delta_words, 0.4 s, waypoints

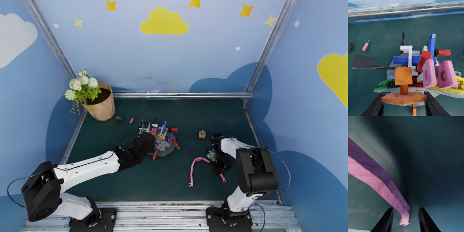R 249 871 327, 14 98 -17, 89 -5 44, 33. L -129 718 443, 10 57 82, 99 -1 -11, 53. Camera 889, 0 77 63, 100 0 0

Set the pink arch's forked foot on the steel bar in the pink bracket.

R close 33 L away 1 tipaway 0 open 12
